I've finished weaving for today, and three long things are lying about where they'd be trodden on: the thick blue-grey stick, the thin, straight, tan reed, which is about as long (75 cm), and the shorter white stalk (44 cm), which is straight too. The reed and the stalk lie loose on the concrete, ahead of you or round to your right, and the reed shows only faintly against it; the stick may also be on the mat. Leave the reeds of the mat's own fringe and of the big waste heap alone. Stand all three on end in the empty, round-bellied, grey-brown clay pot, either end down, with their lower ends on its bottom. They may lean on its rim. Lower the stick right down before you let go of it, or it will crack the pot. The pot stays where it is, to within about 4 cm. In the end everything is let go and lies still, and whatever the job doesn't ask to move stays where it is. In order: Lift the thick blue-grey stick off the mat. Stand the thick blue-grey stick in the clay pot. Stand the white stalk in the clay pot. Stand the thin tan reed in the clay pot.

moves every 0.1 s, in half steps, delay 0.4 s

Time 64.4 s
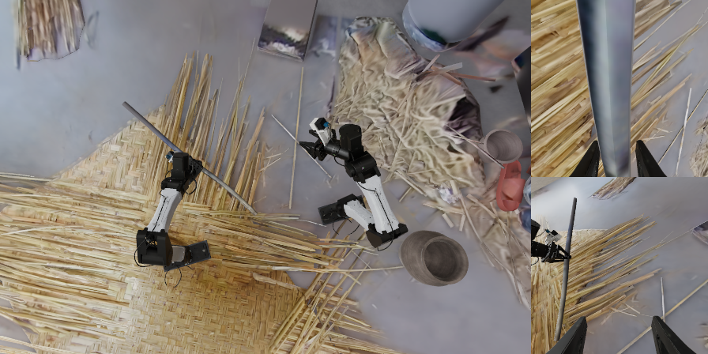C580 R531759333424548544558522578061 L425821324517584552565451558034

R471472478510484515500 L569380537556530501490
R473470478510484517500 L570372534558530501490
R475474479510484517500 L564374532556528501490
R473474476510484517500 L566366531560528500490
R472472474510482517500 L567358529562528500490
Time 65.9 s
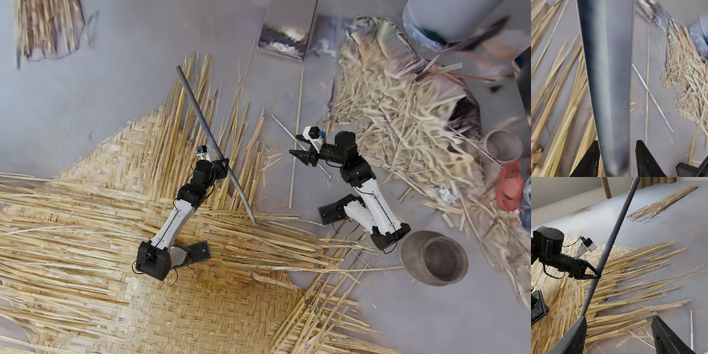C580 R521754325409529531537521590061 L457800322539563567585447500034

R487480480508488510500 L538352521554512492490
R486478475507486512500 L549342518560516492490
R487480478507488512500 L540350519556514491490
R491482481506490510500 L530360519551510489490
R487478478508488510500 L539350515557514489490
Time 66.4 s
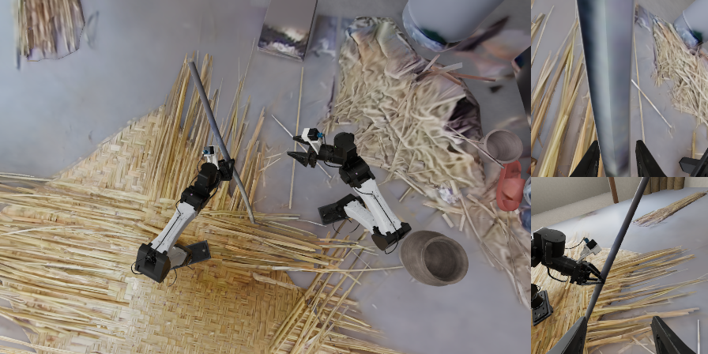C580 R519753324407525527533520592061 L463795321543558569587452487034

R489480480506490510500 L533354517553510488490
R490482483506492508500 L529358516552508485490
R492486483504492507500 L524356517550508485490
R489482478506488510500 L543348510558514487490
R489482478506490510500 L541352509554512486490
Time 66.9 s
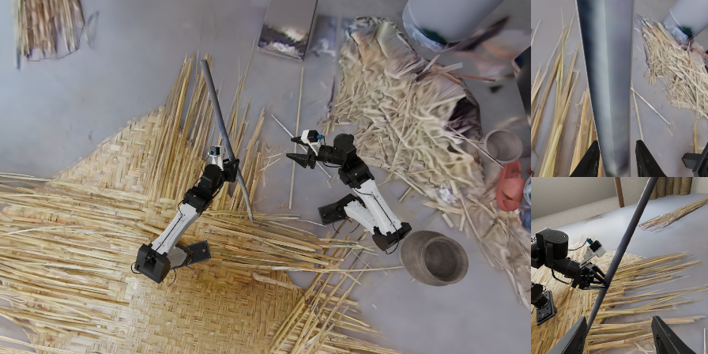C580 R517751321405521524528519594061 L469791320546554570587457476033

R493484481506492510500 L534356511550510483490
R490480476508488510500 L541348509556514484490
R491480479506490510500 L534354511552510483490
R493482481504490507500 L530356512550508483490
R494486484504492507500 L525360513547506482490
